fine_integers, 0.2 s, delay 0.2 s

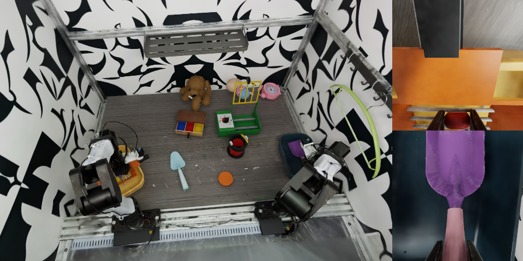R 173 -474 73, 42 -18 -89, 11 -96 25, 23. L 215 370 60, 0 0 -100, -88 -48 0, 24. Camera -181 50 940, 56 -3 -83, -8 -100 -2
17277,-47372,7286,28406,2355,6153,2281,21500,36953,6009,-27009,16037,-58,2372

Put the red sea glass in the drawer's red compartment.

17882,-48009,5028,28233,2279,6193,0,21232,36954,5909,-27055,16061,74,1715
